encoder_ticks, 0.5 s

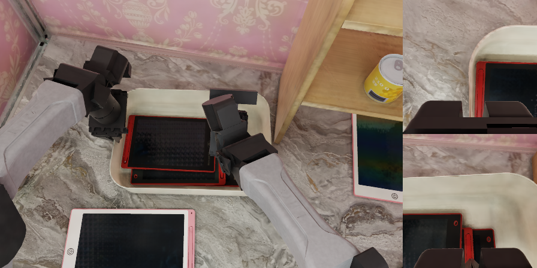R joints 35 135 112 -30 15 22, 482 -1 54, 63 13 -77, 16 -99 -4, 0. L joints -8 126 107 -58 -5 -17, 439 246 65, 24 5 -97, 17 -99 -1, 3. Camera 165 -6 775, 42 8 -91, 19 -98 1
2450,3581,3318,1711,2219,2295,0,1960,3487,3270,1392,1996,1854,3

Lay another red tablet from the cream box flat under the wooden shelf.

2457,3608,3313,1724,2224,2301,0,1960,3487,3270,1392,1996,1854,0
